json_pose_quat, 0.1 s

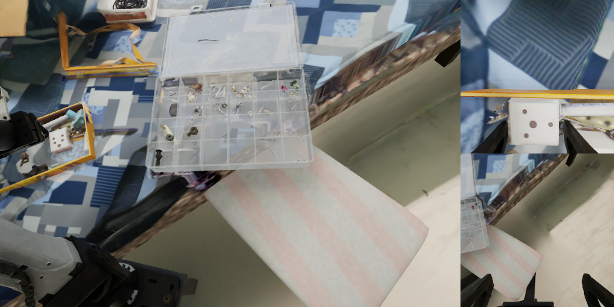R 278 -273 325, 47 0 -88, -1 -100 -1, 93. L 238 537 21, 34 23 -91, 57 -82 1, 60. Camera 54 -6 559, 37 17 -91, 20 -97 -10
{"right": {"position": [0.278, -0.273, 0.325], "rotation": [0.003, -0.970, 0.004, -0.243], "gripper": 0.093}, "left": {"position": [0.238, 0.537, 0.021], "rotation": [0.060, -0.933, -0.290, -0.203], "gripper": 0.060}}

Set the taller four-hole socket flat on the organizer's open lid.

{"left": {"position": [0.237, 0.537, 0.021], "rotation": [0.060, -0.933, -0.291, -0.202], "gripper": 0.055}}
